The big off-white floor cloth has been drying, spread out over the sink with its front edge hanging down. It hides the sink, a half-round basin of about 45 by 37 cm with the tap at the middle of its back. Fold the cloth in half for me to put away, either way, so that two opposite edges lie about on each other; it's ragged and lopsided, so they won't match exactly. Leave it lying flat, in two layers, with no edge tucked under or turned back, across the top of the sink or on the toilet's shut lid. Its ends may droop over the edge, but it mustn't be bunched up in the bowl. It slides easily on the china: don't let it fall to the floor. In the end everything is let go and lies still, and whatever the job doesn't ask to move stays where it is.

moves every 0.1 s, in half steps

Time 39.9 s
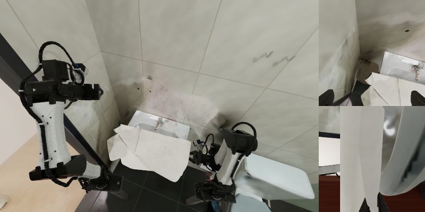C550 R545706324403512522513599506009 L426609362511569572599491493094

R508524503483510492492
R508524503484510494492
R508524503486510493492
R505522502486508493492
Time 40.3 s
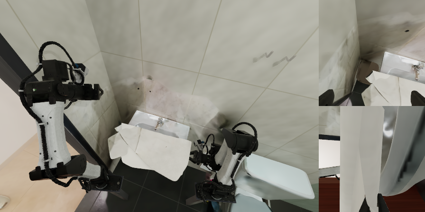C550 R546707325404513524515599505009 L426609362511569572599491493094

R504520498487506495492
R500516496488502497492
R499512494489502501492
R499506494494500501492
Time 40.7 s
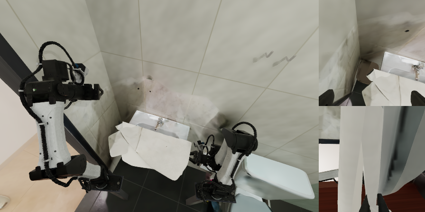C550 R546709324405517525517599498009 L426609362511569572599491493094

hold
R500494500
R500494500
R498494501
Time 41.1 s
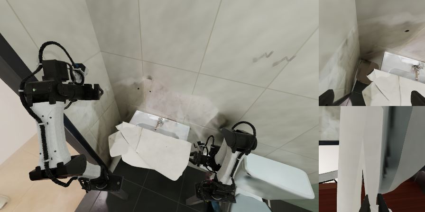C550 R546710324405517525516599496009 L426609362511569572599491493094

R499492503506498499492
R499492503506498499492
R499494503506498499492
hold
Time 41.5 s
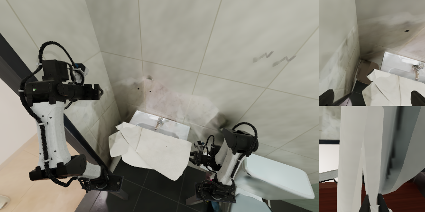C550 R546709324405517525517599498009 L426609362511569572599491493094

hold
hold
R500504500500500500514
R500506500
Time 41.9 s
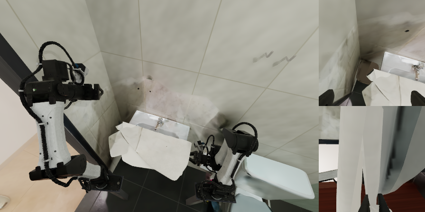C550 R546709324405517525517599499015 L426609362511569572599491493094

R500510500498500496514
R500514500
R508514498497500495510
R515514495495500494509
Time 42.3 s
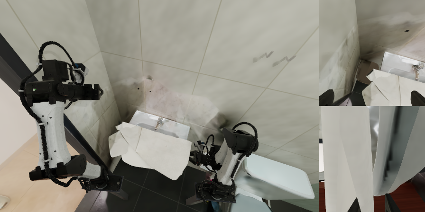C550 R547710325405518525519598500029 L426609362511569572599491493094

R530510488494500492505
R543506479492500493500
R548504466488498493500
R547500449483496492500
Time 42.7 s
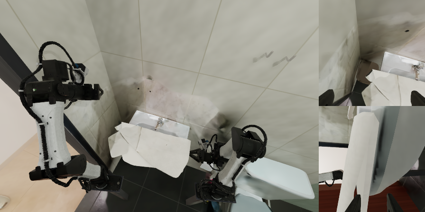C550 R555711329407524529526597504031 L426609362511569572599491493094

R548480442479494488511
R549462439474492482511
R541440441470490474519
R538424449470488470514
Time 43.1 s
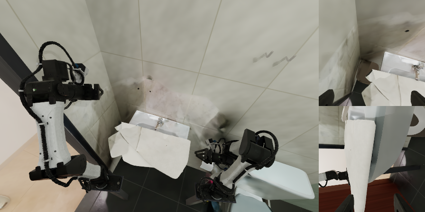C550 R565706326412537530540592501052 L426609362511569572599491493094

R519444456471490481508
R503472459471494494500
R489496459469496506500
R489498468477498507500
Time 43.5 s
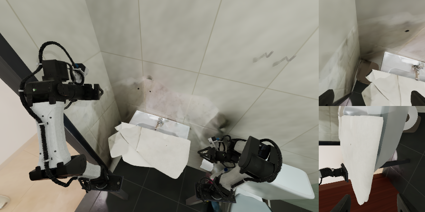C550 R568701324415546526547588498056 L426609362511569572599491493094

R491498476481500507500
R492498479483500506500
R492498484487500506500
R494498487489500505500
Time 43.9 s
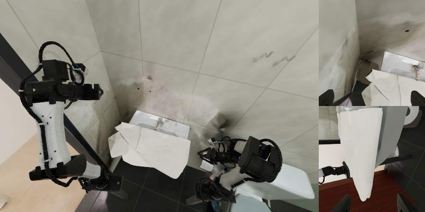C550 R567701322414546523546588494056 L426609362511569572599491493094

R497500493493502503500
R497502495
hold
hold
hold
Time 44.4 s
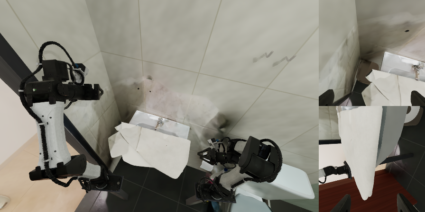C550 R567701321414546522545589492056 L426609362511569572599491493094

hold
hold
hold
hold
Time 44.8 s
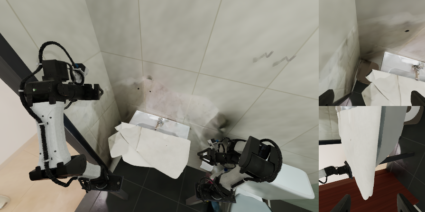C550 R567701321414546522545589491056 L426609362511569572599491493094

hold
hold
hold
hold
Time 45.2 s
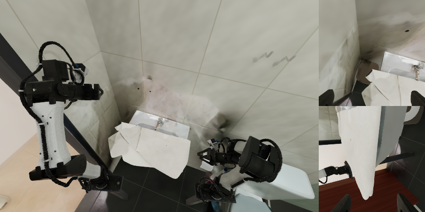C550 R567701321414546522545589490056 L426609362511569572599491493094

hold
hold
hold
hold
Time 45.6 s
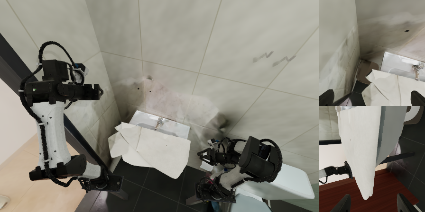C550 R567701321414546522545589490056 L426609362511569572599491493094

hold
hold
hold
hold
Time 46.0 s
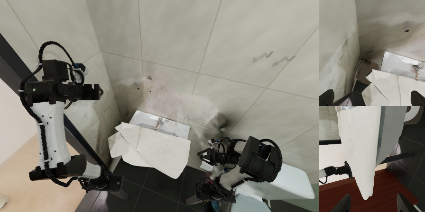C550 R567701321414546522545589490056 L426609362511569572599491493094

done
